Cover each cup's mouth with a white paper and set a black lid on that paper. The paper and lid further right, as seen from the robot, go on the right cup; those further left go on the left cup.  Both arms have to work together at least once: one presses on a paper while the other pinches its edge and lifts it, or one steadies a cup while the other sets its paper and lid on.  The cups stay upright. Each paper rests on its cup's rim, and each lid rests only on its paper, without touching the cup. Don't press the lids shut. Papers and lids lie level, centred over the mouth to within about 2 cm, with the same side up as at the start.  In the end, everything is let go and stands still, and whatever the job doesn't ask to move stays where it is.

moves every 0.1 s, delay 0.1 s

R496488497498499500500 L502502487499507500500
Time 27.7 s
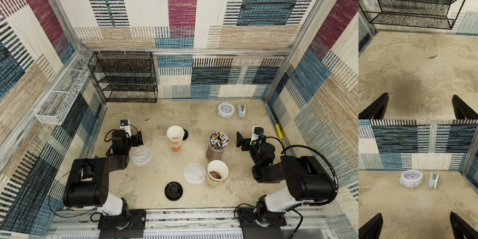C552 R589687379493515599600501507093 L435694383498544590600496504093

R492476494496497500500 L503504474498515501500
R488463491495496499500 L505505464498520501460
R484462491492495499500 L508501464499523502460
R483479490486495499500 L513500469499523502460
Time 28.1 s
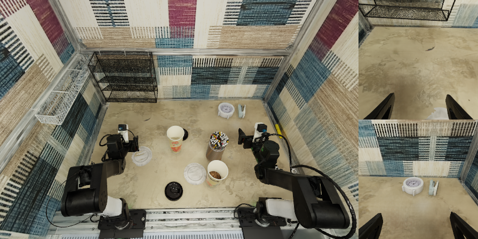C552 R587674378492510599600501508093 L434696376507547588600496495064

R482491488481495498500 L515502469498524502460
R480495486480494498500 L514504468498523502460
R477488485481494497500 L514506466498523501474
R484493488485496497500 L514505473498519501491
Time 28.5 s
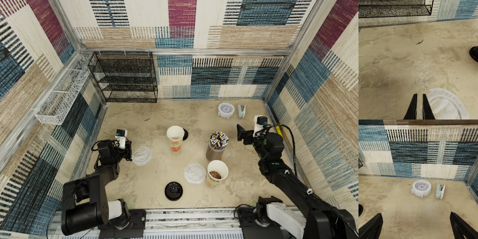C552 R581663375484519597599502516093 L435696367522547585597497477004

R483492488486497497460 L514505473498519501500
R481492486486497496460 L514505471498520501500
R474483485486496496464 L512505466498521501500
R482482488491498497485 L512504473499518500500
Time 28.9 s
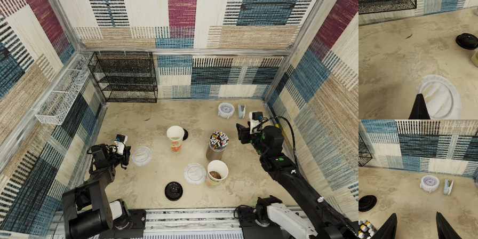C552 R573658372478530593597502522051 L436698360533550580593498463000

R481488486491499497492 L515509476499518500500
R477497483489500497500 L517514479500518500500
R468495480489498497500 L516519479500518500500
R479493487493501498500 L513515483500515499500
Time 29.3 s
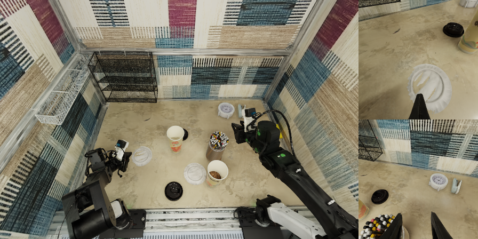C552 R563653368473537589596500529041 L438702353544552574586499450000

R481499488493503498500 L511508488500510499500
R478504486493503498500 L509501493501507499500
R469502483493501498500 L507498495501505498500
R479498488496503499500 L506498496501504497500
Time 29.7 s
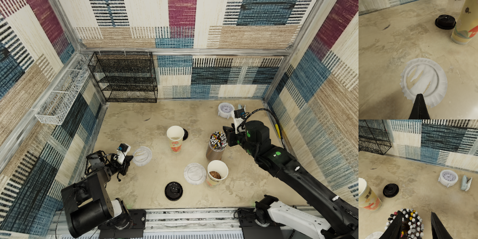C552 R552653362470544584594500534041 L439705351549553570582499443000

R482499490496504499500 L506498496500503497500
R479501489496505499500 L504498497500502497500
R469502485496503499500 L502499498
R478500489497503500500
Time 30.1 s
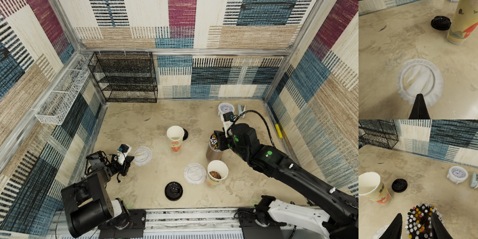C552 R542655358469549581593500536041 L441705350552552568580498440000

R481501491498505500500
R479502490498505500500
R469503486498503499500
R478502490498503499500
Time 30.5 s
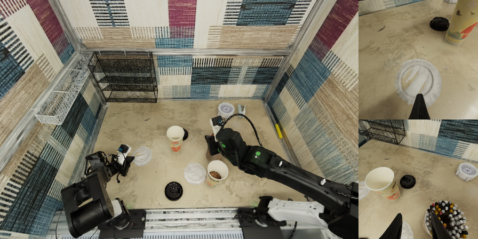C552 R532657353468552579593500538041 L441705349553551568580497440000

R480503491499504500500
R477503490499505500500
R468505486498503500500
R476503490499503500500
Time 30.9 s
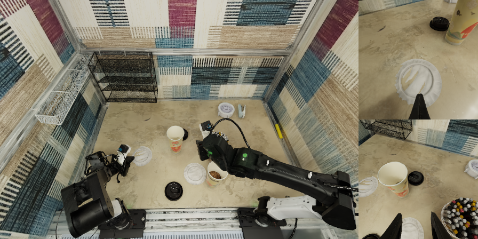C552 R522660348468555577592499539041 L441705349553551568580497440000

R479504493499504500500
R476504493499504500500
R466506490498502499500
R475506492
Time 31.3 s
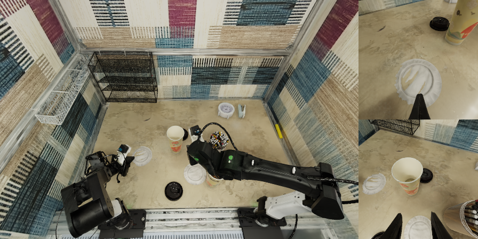C552 R512664344467558575591500540041 L441705349553551568580497440000

R477508494498502499500
R475508495498502499500
R465510494498501499500
R474509494
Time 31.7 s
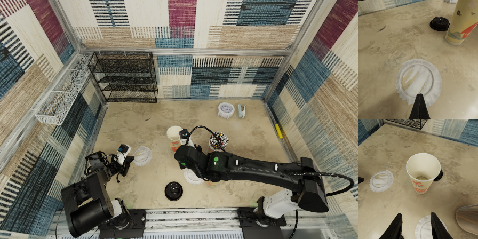C552 R502668342467561572591500542041 L441704349553551568580497440000

R475512497498501498500
R473512500498501498500
R464514501497500498500
R473513499497499498500
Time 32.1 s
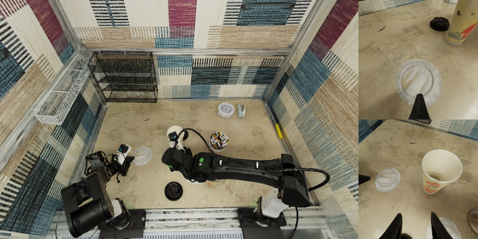C552 R492672341467563570590500543041 L441704349553551568580497440000

R475517501496498497500
R474518506495497497500
R466521510495497497500
R476519508496497497500
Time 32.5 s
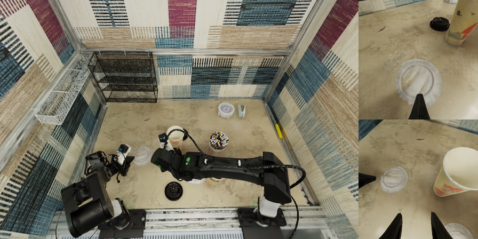C552 R482677342466566567589500545041 L441704349553551568580497440000

R480521513496497496500
R480521519496496496500
R474523525495495496500
R481521518496496496500
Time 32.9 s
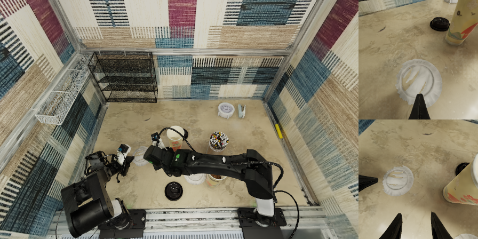C552 R474684346466570563588501547041 L441704349553551568580497440000

R483524516496495495500
R481525517496495495500
R477526520496494496500
R483525515497495495500
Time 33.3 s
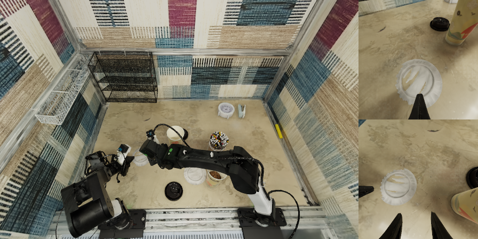C552 R468691353465573559586502550041 L441704349553551568580497440000

R491526513497496495500
R493522510498497495500
R492520509498497496500
R493519507498498497500
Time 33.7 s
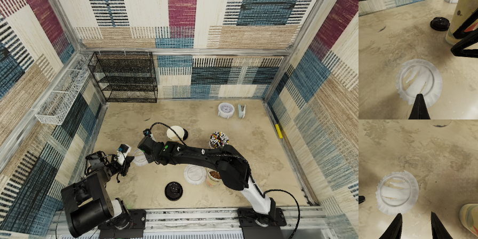C552 R464698357465575556585501552041 L441704349552551568580497440000

R495518506499498497500
R497515506499498497500
R497513508
R495511508
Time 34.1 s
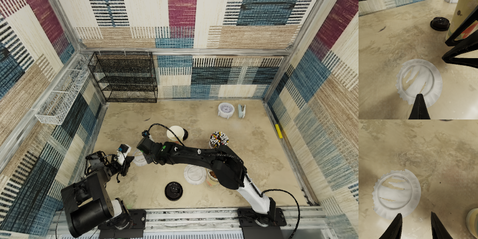C552 R462702358465577554584500554041 L441704349552551568580497440000

R495510507
R495511507
R496509505
R497507505
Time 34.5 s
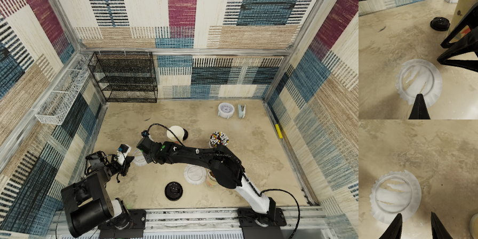C552 R461704359465577553584500555041 L441704349552551568580497440000

R498505504
R498504504
R499504504
R500504503
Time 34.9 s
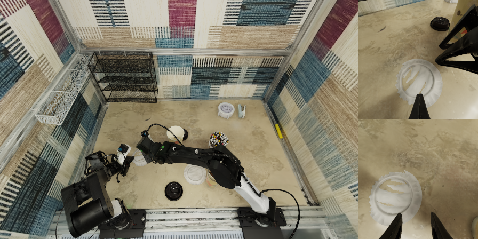C552 R461705360465577553584500555041 L441704349552551568580497440000

R501503502
hold
hold
hold
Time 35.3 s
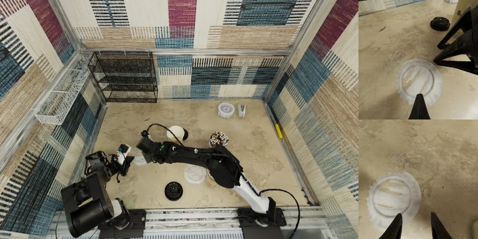C552 R461706361465577553584500555041 L441704349552551568580497440000

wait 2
R496507505 L502508507
R492514510499500499500 L504516513
R492522513 L505525515
R495528511 L505526515
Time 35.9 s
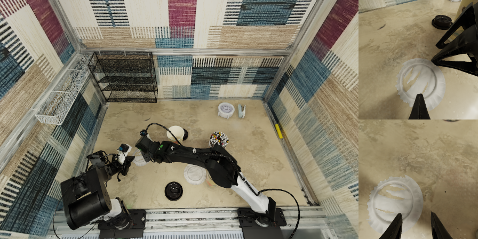C552 R458707363465577554584500555041 L441708352553552567580496440000

R499528506 L503525511503499502500
R497523503 L503522508503499502500
R496516502 L502518505504499502500
R495513502 L502515504504499502500
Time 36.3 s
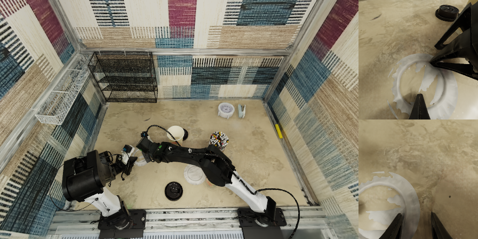C552 R459717365468579553584498554041 L442716355553552567580495441000

R495511501 L502515500
R497514499 L502516496
R499514498 L502516493495498501500
R501514497 L502516492494498501500
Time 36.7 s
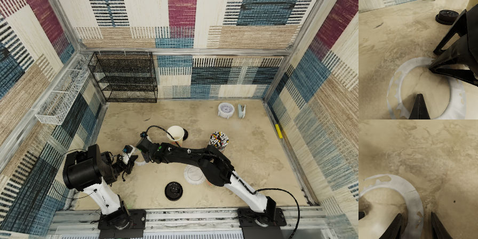C552 R457717366465577554584500554041 L442717358554546571579501439000

R502514497499499498460 L502516491493498501500
R503513497498499498460 L502516490492498501500
R505515496498500497482 L502516490492498501500
R504515495498499497491 L502517489491497501500
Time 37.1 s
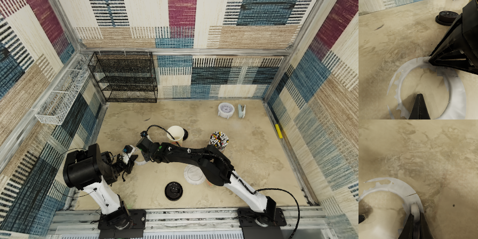C552 R456717368465576555584500554010 L442717358554545571579502439000

R505514495498499497491 L502516489492498500500
R505514495498499497491 L502515490492498500500
R505513495498499497491 L502515490492498500500
R505513495498499497491 L501515490492498500500
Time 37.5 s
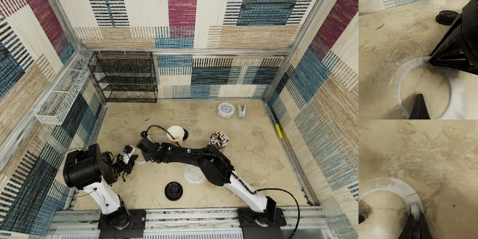C552 R456717368464576555584501554010 L442717358554545571579502439000

R505513495498499497491 L502515490492498500500
R505513495498499496491 L501515490492498500500
R505503495498499496491 L502515490492498500500
R504494494498499496492 L502515490492498500500
R502483493497499497492 L501515490492498500500
R501472492497499497492 L501515490492498500500
R500473492498499497492 L501515490492498500500
R500478492498499497492 L501515490492498500500
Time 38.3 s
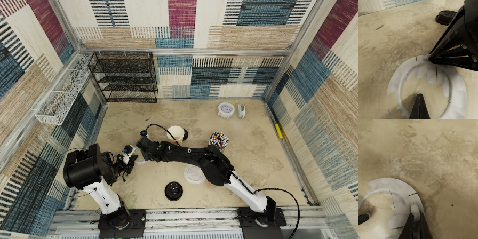C552 R456714367465577554584500554010 L442717358554545571579503439000

R500481491 L501504489492497500500
R500481494 L500492488492497500500
R499473494 L496483482491497500500
R498465495 L493476478494499500500
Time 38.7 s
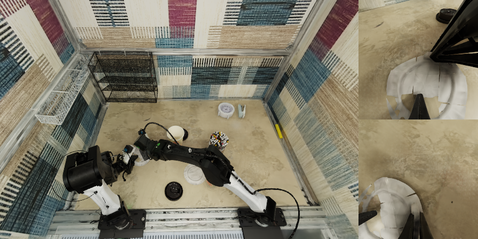C552 R456712366466579552583499555010 L442716357552549570580501440000

R497451496 L492471470493498501500
R497443495502501502492 L495466465491499502500
R501439493503501502492 L503469463489498504540
R506441490 L507476462486497504540
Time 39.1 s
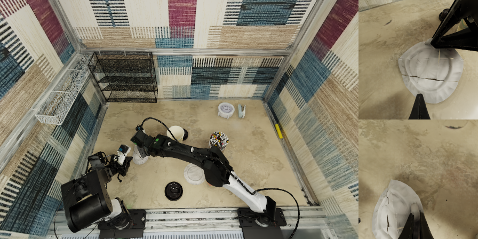C552 R454701365466579551583499556010 L437706350544556570584502445007

R510447490 L511488463484497502526
R518441490503501502492 L510491465483496502500
R524437490504500504492 L509488467484496503500
R531434489505500505492 L508483469485495505500
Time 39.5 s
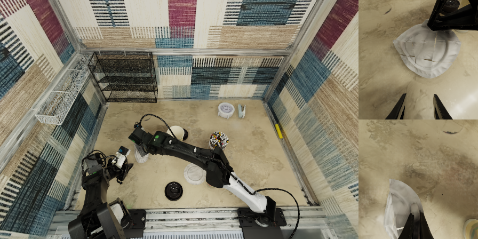C552 R457695362469581549582497557010 L438701340537568564586501450039

R532428491507499509492 L507483469486494505500
R532429493509498512492 L505484467486493504500
R534437493509497513492 L504486466485492503500
R520447498508498512492 L504489475489495501500
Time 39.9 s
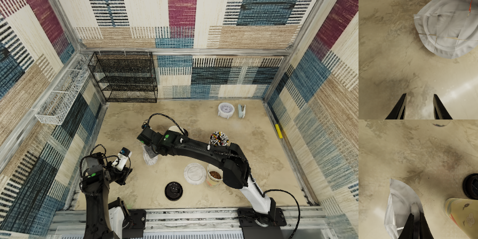C552 R470687356470582549581495559010 L439697331527579555589501454039

R508439501509498513492 L504492485494497500500
R500430505510499514492 L504495493
R503429502510499513492 L504494499
R504420501511499513492 L504491503503500498500
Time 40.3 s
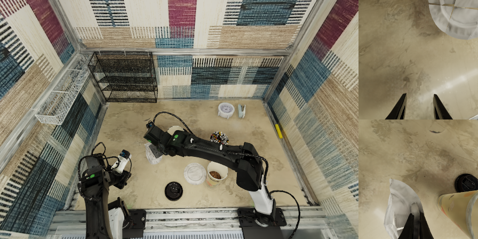C552 R474680355465579550579496561010 L439697325523585548591499458039

R503428502510499512492 L504490504505501498500
R504425502510500512492 L503491505505501498500
R506426501510500511492 L503492505504501498500
R507434501509500510492 L503494504503501498500
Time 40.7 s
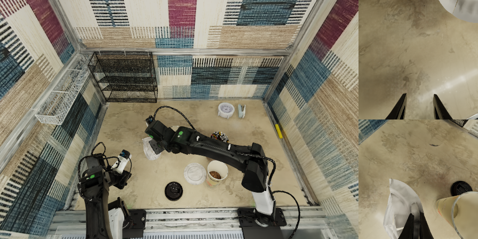C552 R474669355460575553578497563010 L440696325523584549591499458039

R513440507508501509492 L502496503
R518448512507501508492 L501499501
R520453515506501508492
R520455515506501508492
